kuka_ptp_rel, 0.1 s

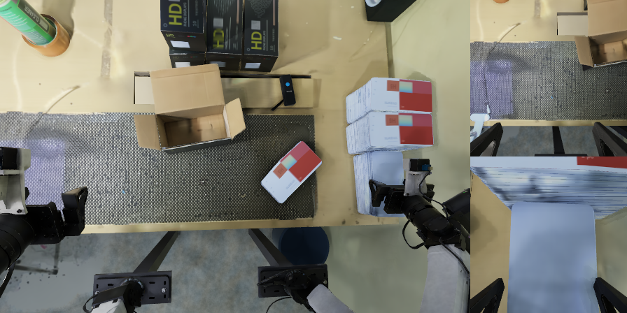R joints -50 92 64 -37 -20 -46, 285 -475 113, 52 -7 -85, -1 -100 7, 94. L joints 14 77 97 -83 7 12, 281 279 306, 47 0 -89, 0 -100 0, 95. Camera 302 10 769, 9 -9 -99, -1 -100 9

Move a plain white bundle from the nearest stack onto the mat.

R: PTP_REL {A1 -0.14, A2 0.44, A3 0.08, A4 0.18, A5 -0.01, A6 0.01}
R: GRIP(94.6)
